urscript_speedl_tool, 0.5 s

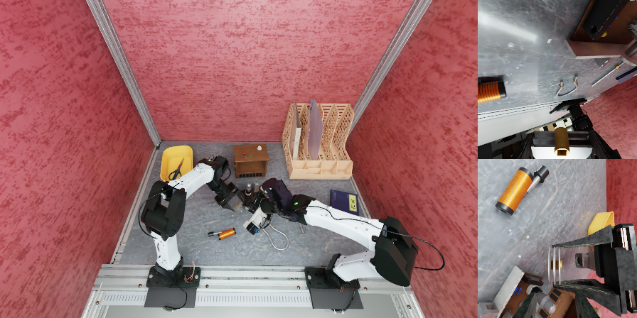R 47 736 350, -66 69 29, -62 -72 31, 37. L 2 775 375, 61 73 -31, 72 -35 60, 52. Camera 891, 1 77 63, 100 -1 0

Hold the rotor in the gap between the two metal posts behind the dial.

speedl(in_tool([0.002, -0.024, 0.065, 0.05, 0.01, 0.02]), a=5) # right
rq_move(154) # right
speedl(in_tool([-0.004, 0.002, -0.002, -0.01, 0.00, 0.00]), a=5) # left
rq_move(123) # left
